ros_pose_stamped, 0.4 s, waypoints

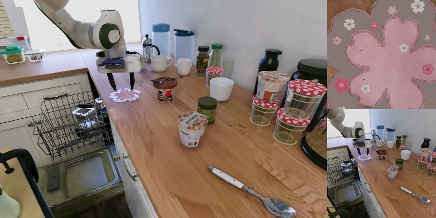R 595 172 15, 7 2 -100, -63 78 -2, 80. Camera 129 -542 384, 62 59 -51, 68 -73 -2
pose: {position: {x: 0.5952, y: 0.1716, z: 0.0152}, orientation: {x: -0.334, y: 0.942, z: 0.000, w: 0.035}}
gripper: {position: 0.0798}

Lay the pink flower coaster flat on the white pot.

pose: {position: {x: 0.5398, y: 0.1324, z: 0.0156}, orientation: {x: -0.327, y: 0.945, z: 0.008, w: 0.032}}
gripper: {position: 0.0796}
